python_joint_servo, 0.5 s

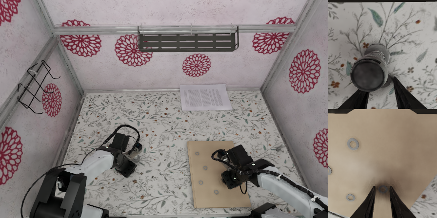R joints 22 64 28 -39 -4 -2, 180 -218 24, 22 15 -96, 44 -90 -4, 30. L joints -15 82 36 -31 6 23, 239 223 14, 20 -17 -97, -63 -77 0, 49. Camera -123 56 882, 64 0 -77, -1 -100 -1
right.servo_j([0.386, 1.111, 0.491, -0.688, -0.065, -0.038])
right.gripper.move(0.030)
left.servo_j([-0.255, 1.428, 0.635, -0.548, 0.112, 0.409])
left.gripper.move(0.049)

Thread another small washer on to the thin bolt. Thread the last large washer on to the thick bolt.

right.servo_j([0.382, 1.121, 0.491, -0.699, -0.066, -0.039])
right.gripper.move(0.012)
left.servo_j([-0.258, 1.443, 0.647, -0.581, 0.111, 0.405])
left.gripper.move(0.029)
